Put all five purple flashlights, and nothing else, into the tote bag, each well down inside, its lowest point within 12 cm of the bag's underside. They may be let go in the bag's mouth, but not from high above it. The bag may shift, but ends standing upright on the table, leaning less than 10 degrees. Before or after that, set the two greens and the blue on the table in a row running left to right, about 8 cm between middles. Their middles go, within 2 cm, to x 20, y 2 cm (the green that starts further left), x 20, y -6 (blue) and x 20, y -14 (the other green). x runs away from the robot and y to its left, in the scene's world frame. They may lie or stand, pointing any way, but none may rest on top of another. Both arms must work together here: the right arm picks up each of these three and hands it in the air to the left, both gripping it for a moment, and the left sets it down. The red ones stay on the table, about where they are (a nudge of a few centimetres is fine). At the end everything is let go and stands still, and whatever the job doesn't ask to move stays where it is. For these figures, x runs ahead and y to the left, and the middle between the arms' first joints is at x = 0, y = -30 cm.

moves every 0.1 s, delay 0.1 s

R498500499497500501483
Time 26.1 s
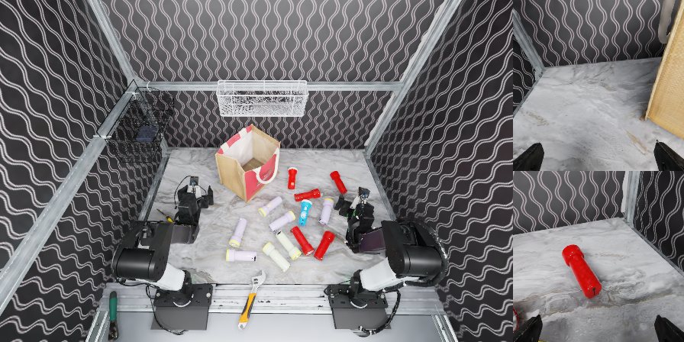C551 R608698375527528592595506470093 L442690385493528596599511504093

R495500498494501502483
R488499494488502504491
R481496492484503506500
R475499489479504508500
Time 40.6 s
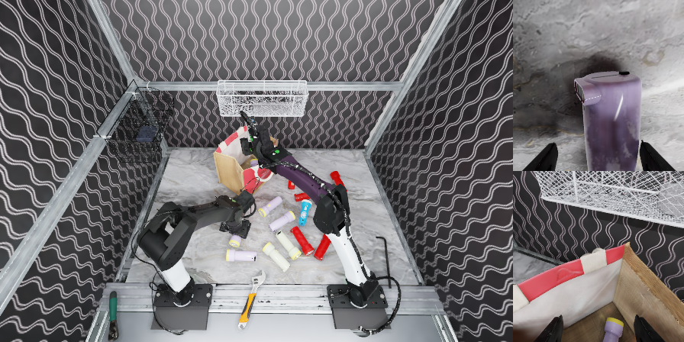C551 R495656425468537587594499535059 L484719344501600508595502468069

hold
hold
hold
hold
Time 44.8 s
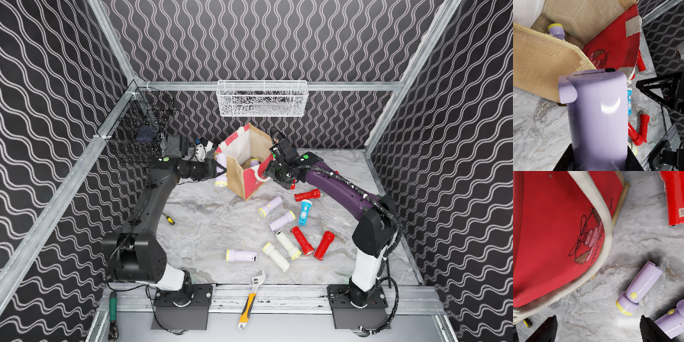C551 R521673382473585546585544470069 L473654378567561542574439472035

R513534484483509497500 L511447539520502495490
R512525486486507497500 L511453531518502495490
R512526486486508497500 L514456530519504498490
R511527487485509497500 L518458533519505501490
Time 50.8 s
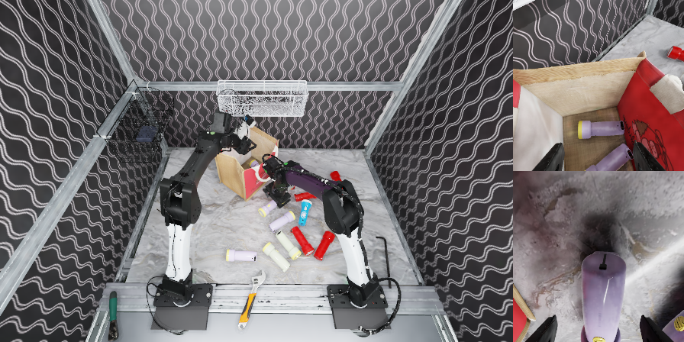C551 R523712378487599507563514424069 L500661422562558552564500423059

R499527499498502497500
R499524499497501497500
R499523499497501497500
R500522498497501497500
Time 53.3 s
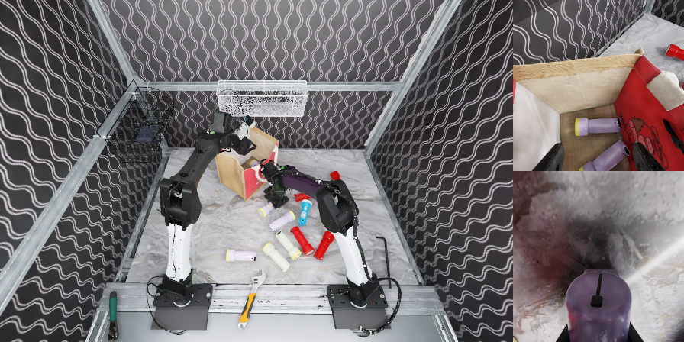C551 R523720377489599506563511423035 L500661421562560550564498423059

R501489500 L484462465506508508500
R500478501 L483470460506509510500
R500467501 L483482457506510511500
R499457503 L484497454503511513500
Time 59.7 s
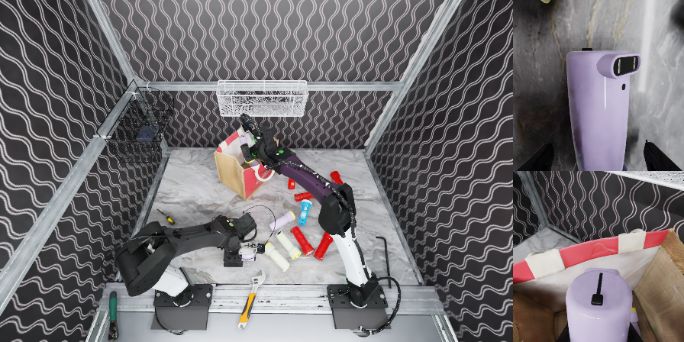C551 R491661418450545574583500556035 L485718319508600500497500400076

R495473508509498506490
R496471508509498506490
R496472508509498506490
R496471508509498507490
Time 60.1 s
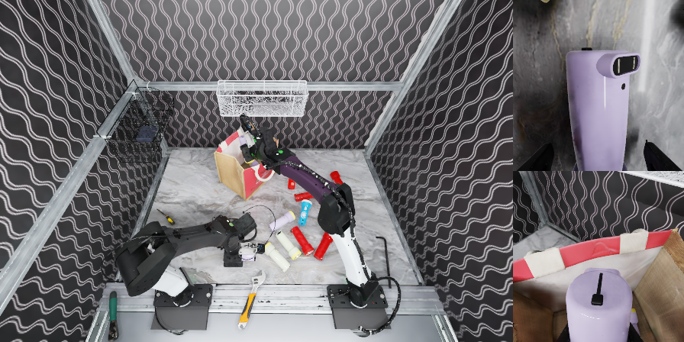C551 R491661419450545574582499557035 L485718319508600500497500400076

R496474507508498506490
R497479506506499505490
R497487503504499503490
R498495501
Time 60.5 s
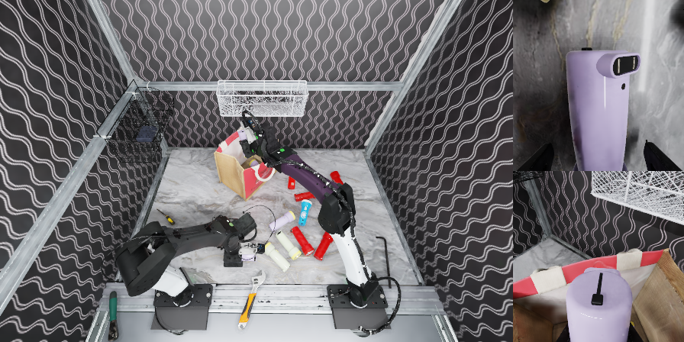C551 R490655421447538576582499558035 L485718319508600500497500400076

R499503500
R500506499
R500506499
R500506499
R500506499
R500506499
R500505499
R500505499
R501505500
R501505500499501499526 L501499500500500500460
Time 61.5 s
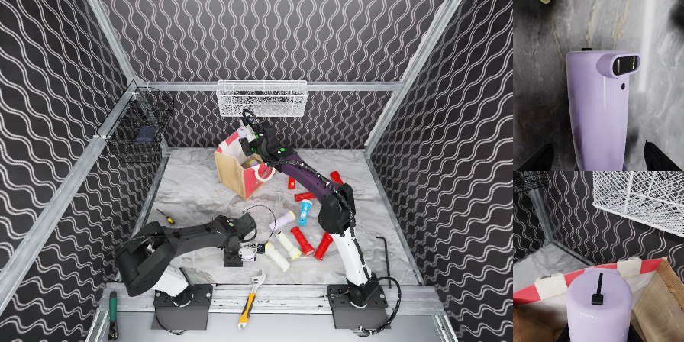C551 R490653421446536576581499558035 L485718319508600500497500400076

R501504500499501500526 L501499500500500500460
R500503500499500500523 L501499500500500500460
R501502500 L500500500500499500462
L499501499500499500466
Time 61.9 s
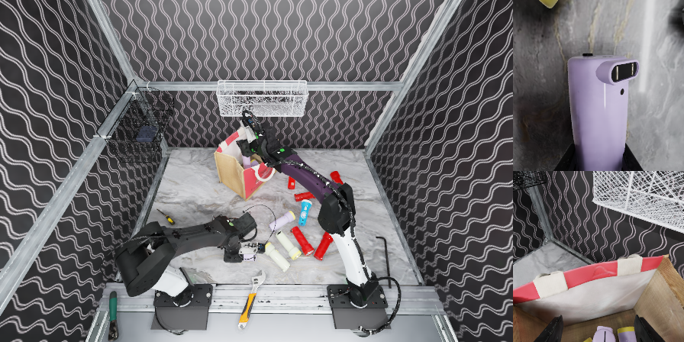C551 R490654421446536576581499558059 L486718319509600500497501400034

L499501500500499500466
L499501500500500500466
R503492496 L499496500
R505483492 L499490499
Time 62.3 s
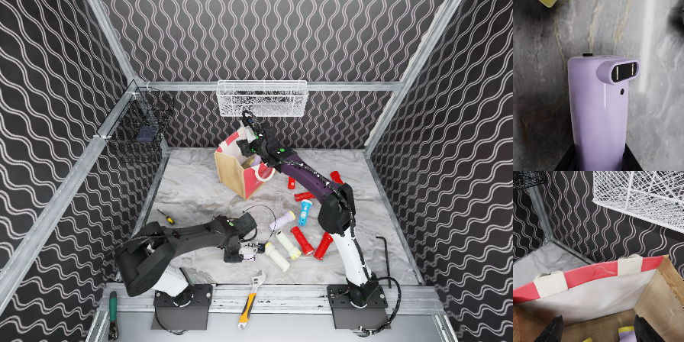C551 R490654421446536576581499558059 L486718319509600500497501400034

R514471478499502500500 L496476507500499499490
R522458464498503501500 L495464516501498497490
R527455457495508504500 L493460526502496490490
R526452456494513508500 L491462528503494485490
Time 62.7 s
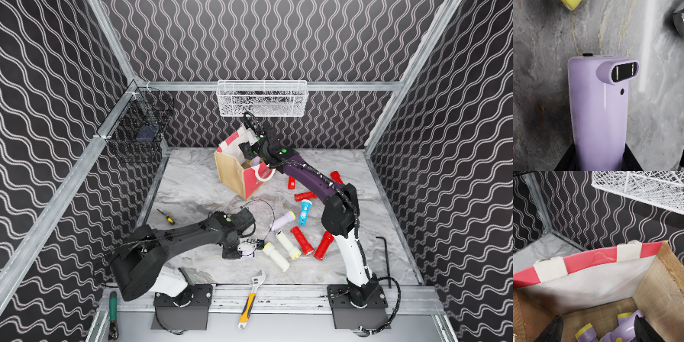C551 R493655417448542575582500557059 L485711322511599502499502400034

R517461465495512508500 L491476517501496487490
R515482469492513507500 L495477516500497487490
R517498472489515505500 L498475521501497485490
R520504472487516504500 L498472526502496483490
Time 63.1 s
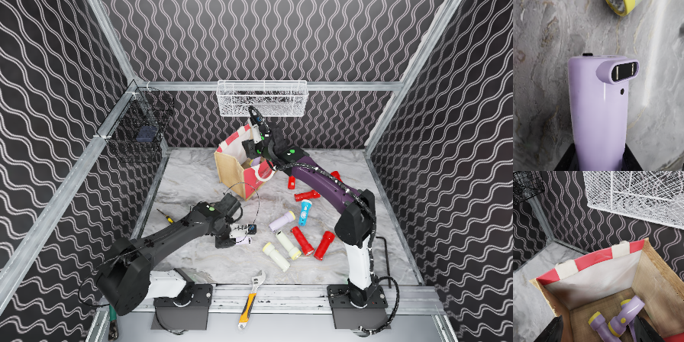C551 R497645407453542578587508548059 L481702330522597506508504400034

R520498471489516504500 L499467530504496482490
R520491470490516506500 L500466529504498482490
R522490469491516506500 L500464531503497481490
R518488476494512505500 L503474522502499485490
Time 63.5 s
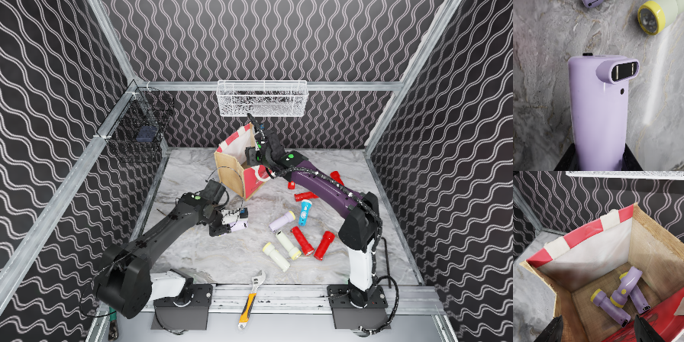C551 R501651400463551577593516534059 L478693340536593512518506402034

R518493477493512504500 L503475522502499486490
R518496477492513504500 L502476523501499485490
R520500473491514504500 L499470531501497484490
R518497475493512503500 L501474527502498486490
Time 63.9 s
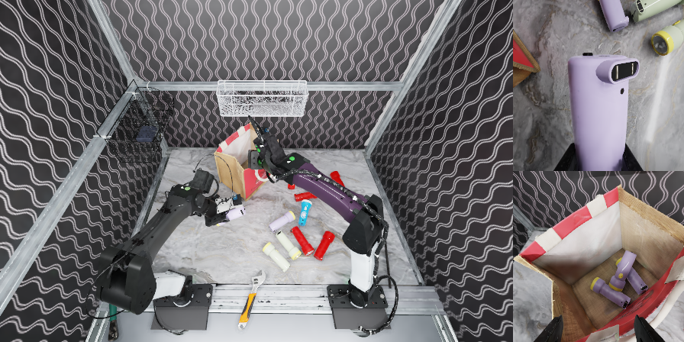C551 R504653395470557577595521522059 L476685347546587517525506403034

R518496475493512503500 L503474526502499486490
R519497475493513503500 L502473526502498485490
R520500473491514503500 L499469533502496483490
R518498476493512502500 L501473528502497486490
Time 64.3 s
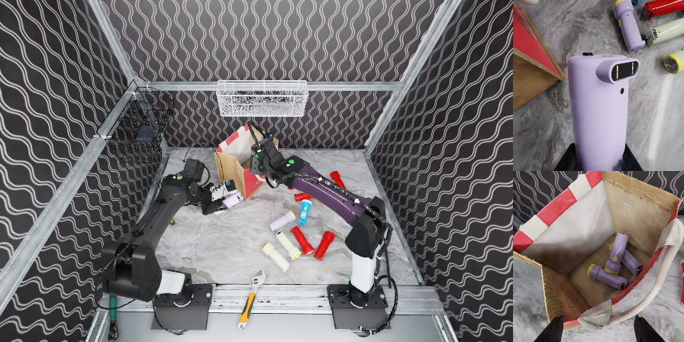C551 R507657389476563574596525510059 L475677356554581522531505405034

R519499476493512502500 L502473528502498486490
R520501476492513502500 L502472528501497485490
R521503473491514502500 L499468534501496484490
R519500477493512501500 L500474528501496486490
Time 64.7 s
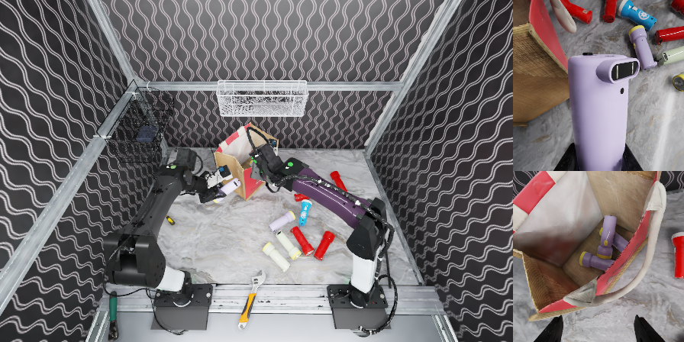C551 R509661384482569570596528497059 L473669365561574527535504407034

R519501477493513501500 L502473528501496485490
R520503476492513501500 L502472529500496485490
R521505474491514501500 L500467537501495484490
R519503477493512500500 L500472531501496486490
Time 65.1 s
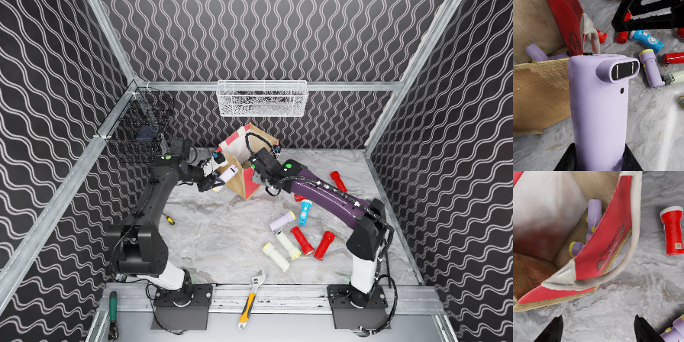C551 R512665379488575565594529484059 L472661374567567531541502409034

R520504478493512499500 L501473529501496486490
R520505478492513499500 L502472531501495486490
R521509476491514499500 L501467539502494485490
R519507479492512498500 L500472534502495487490
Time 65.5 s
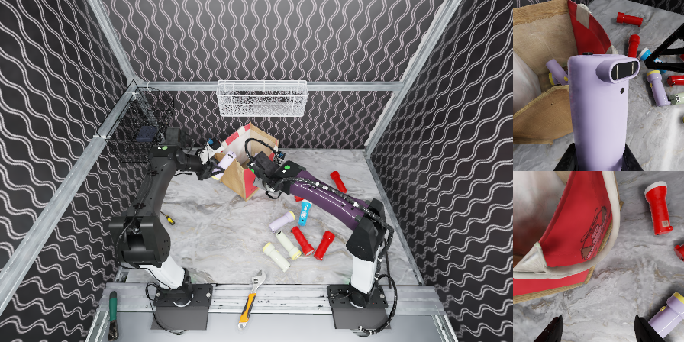C551 R515669375494580560591529471059 L472653383571561536546498411034

R518510478492512498500 L501472535502495487490
R518513478491512498500 L502472536502495486490
R518517476489513498500 L503468542502494486490
R516514479490510497500 L502473535502495488490
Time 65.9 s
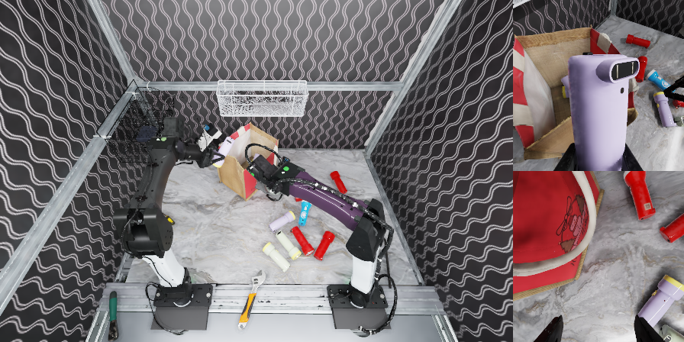C551 R518673371499584554587528459059 L473646392574554541552494415034

R514516479489510497500 L505474536502495489490
R514520478488511497500 L509475537502495489490
R515524477487512496500 L513472543503494489490
R514520479489510496500 L512478536503495491490
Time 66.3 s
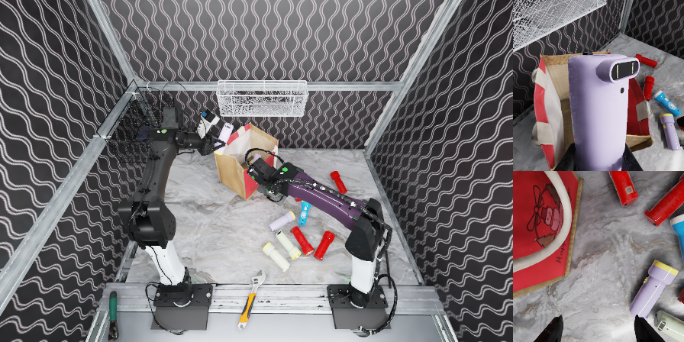C551 R520677367503588547581525448059 L473638402575547547557490419034

R516521479488511496500 L521489534502496495490
R516522479487512496500 L526498534501495498490
R517525478486514495500 L532504539501493501490
R516520481488511495500 L523506532501494501490
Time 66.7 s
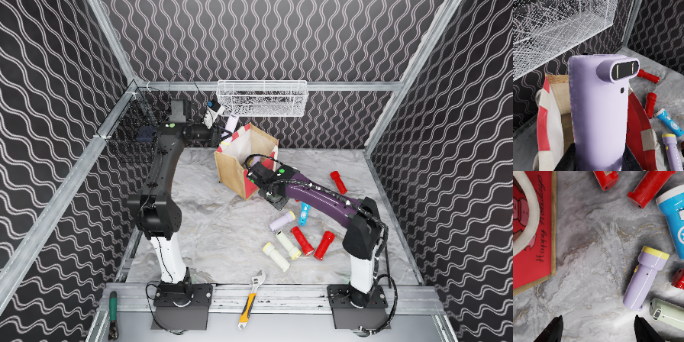C551 R521682364507592539575521437059 L481635410576544548559487420034

R518520481488511495500 L519515527502494503490
R518519482488512495500 L518522523503495505490
R519521482487513495500 L521528524503495508490
R518518484488511494500 L518529522502496507490
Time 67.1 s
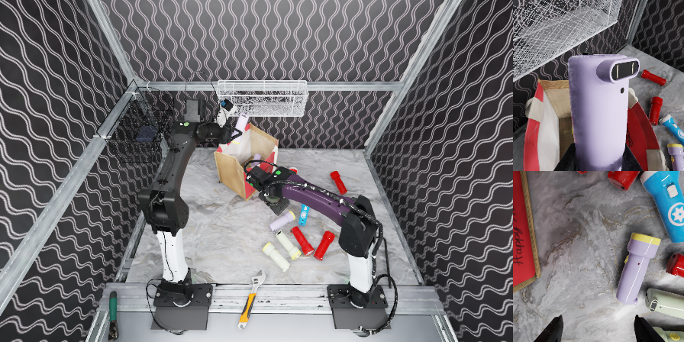C551 R522688360509595530568516429059 L489638414572548550562488422034

R519518484488511494500 L518536522501497507490
R518515484488511494500 L512536523502497507490
R518514485489511494500 L509534523503497507490
R518513486489510494500 L509533521504498506490
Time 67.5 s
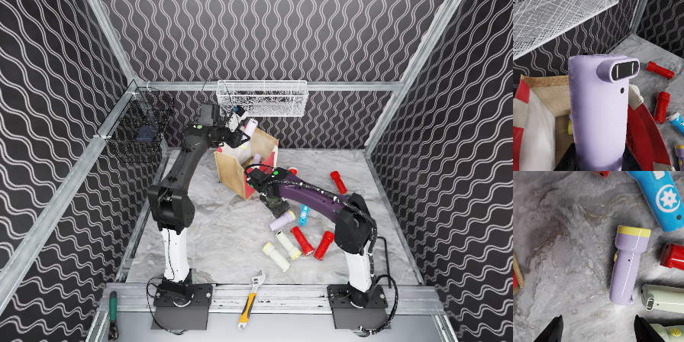C551 R523694359512597522561510421059 L496647416568554549563491423034

R517510486490508494500 L508529519504499506490
R516506487492506494500 L508522517504499504490
R516506488493504494500 L506518517505500503490
R516506488494503494500 L504515517505499503490
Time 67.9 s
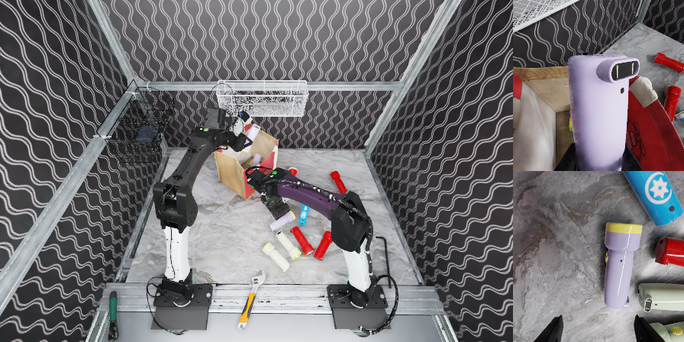C551 R524697358514598516555506417059 L498654417565558549564493423034

R516508489494503494500 L504516516505500503490
R515509490495502494500 L505518516504500503490
R514508492496502495500 L506519515504500503490
R514508492496502495500 L505519515503500503490
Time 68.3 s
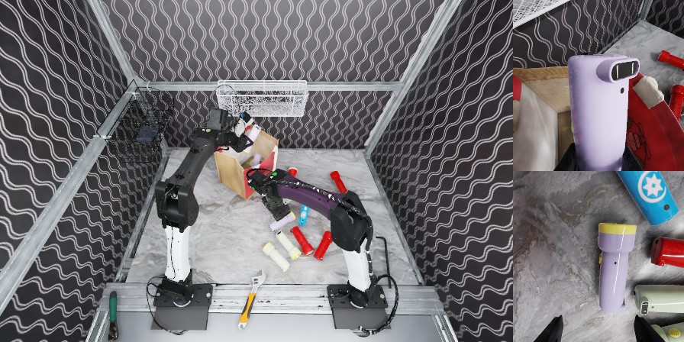C551 R526699357515598514554503416059 L499656418564559550564495423034

R513506493496502495500 L504516514504500502490
R512503493496502495500 L503513514504500501490
R511501493496501495500 L502510513504500501490
R512501492496501495500 L502509513504500501490
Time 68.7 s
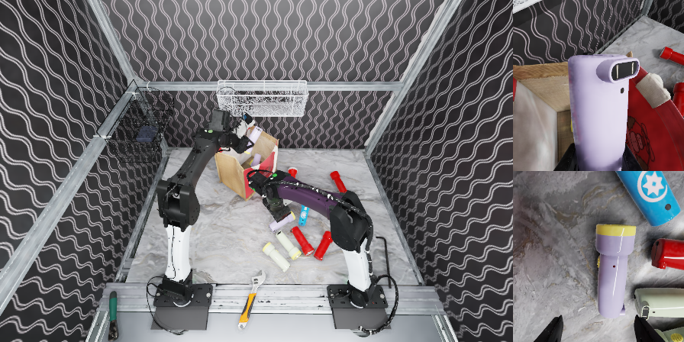C551 R526701357515598513553503415059 L499658419563560549564496423034

R512500492496501495500 L502509512504500501490
R512500492496501495500 L502509512504500501490
R511500492496501495500 L502508510503500500490
R510500493497501496500 L502506507
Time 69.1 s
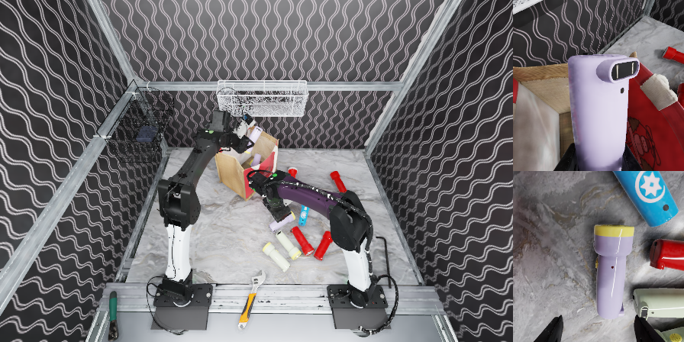C551 R526701356515598512553502415059 L499659420563559550564497423034

R507500495498500497500 L501502504
R504500497 L500499502
R502499499 L500498500
hold
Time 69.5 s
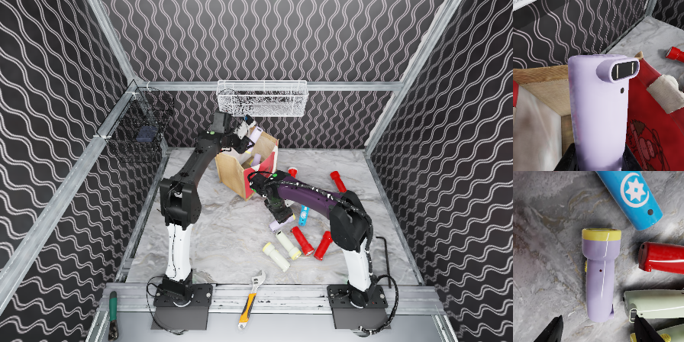C551 R529701355519598509552498415059 L500661422563558551564499423034

hold
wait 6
R501506502 L500498499500500500526
R503513502 L500498499500500500526
R504523504 L500499499500500500523
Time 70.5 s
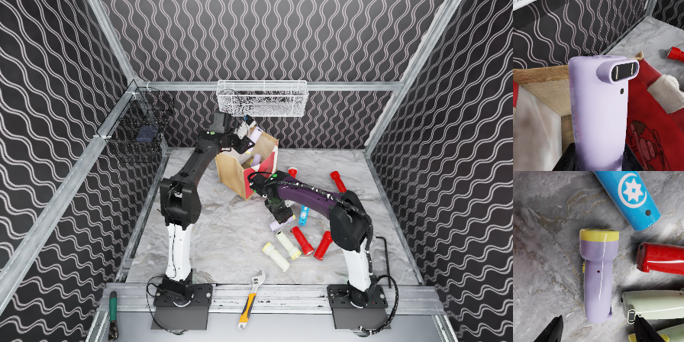C551 R529702354520598508552497415059 L500661422563558552564499423047

R503526508
R500521510503500502500
R498520511503500502500
R497519509503499502500
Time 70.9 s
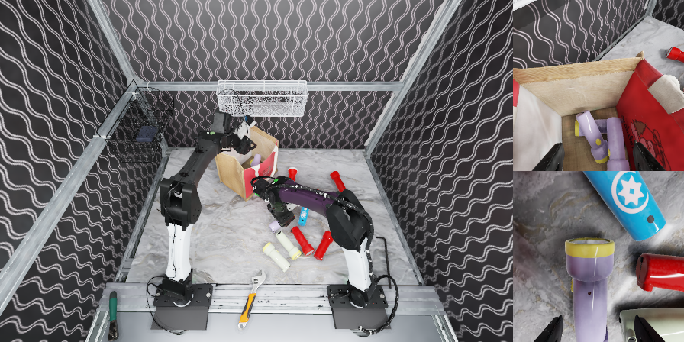C551 R532709354521598508551496414059 L500661422563558552564499423059

R498518507
R499516507
R498513507
R498513507
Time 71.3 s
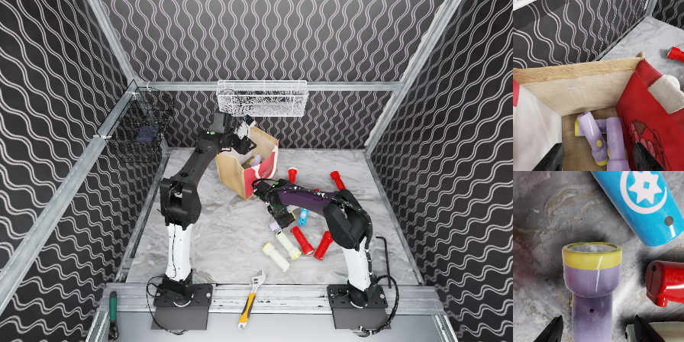C551 R532714355520598508551497414059 L500661422563558552564499423059

R499513506
R499510505
R499510505 L500498499
R499510505 L500498499
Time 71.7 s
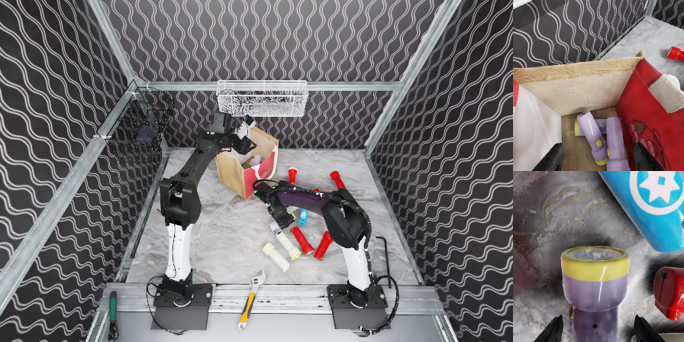C551 R533716355519598509551498414059 L500661422563558551564499423059

R500509504 L500498499
R500507504 L500498499
R499505504 L500498500
R499504504 L500497500
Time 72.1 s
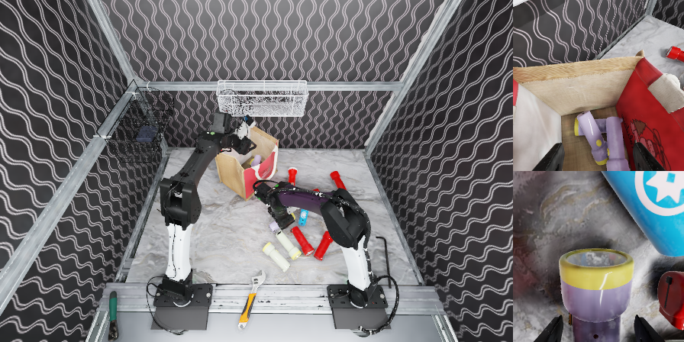C551 R533718356519598509551498414059 L500661422563558551564499423059

R499504503 L500497500
R499503503 L500497500
R499503502 L500497500
R500502502 L500498500
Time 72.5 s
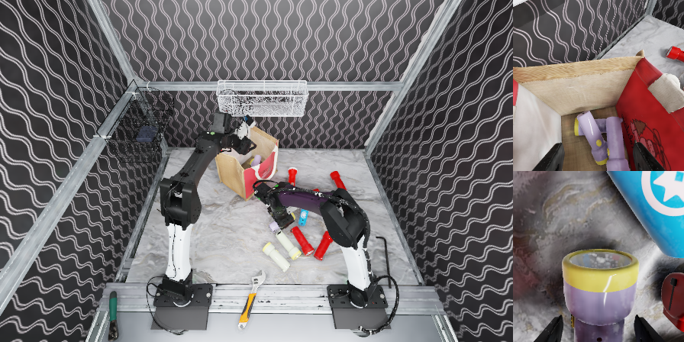C551 R533718356519598510552498414059 L500661422563558551564499423059

L500497500
L500498500
L500497500
L500497500
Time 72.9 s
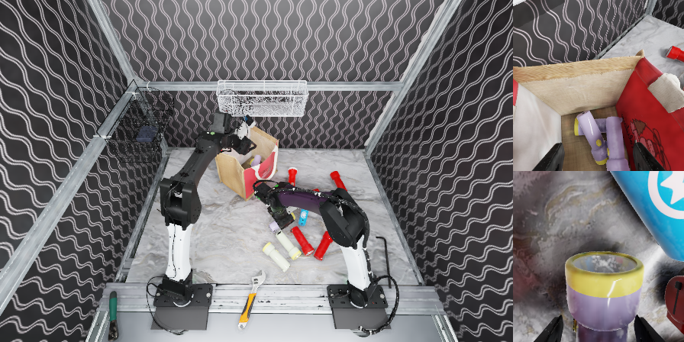C551 R533719357519598510552499415059 L500661422563559551564498423059

L500497500
R500500499499500500460 L500497500
R500500499500500500460 L500497500
R500500499500500500460 L500497500
R500500499500500500466 L500498500
